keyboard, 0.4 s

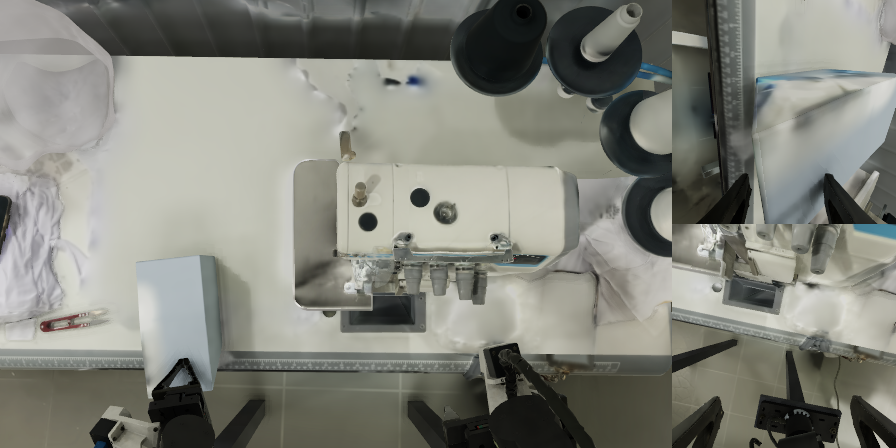R 189 681 -115, -8 93 35, 98 0 20, 93. L -198 828 -101, -12 75 65, -8 -66 74, 53. Camera 925, 1 99 15, 100 -2 0

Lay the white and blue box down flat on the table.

L> d1 r8 w18 i2 e3 l3 z20
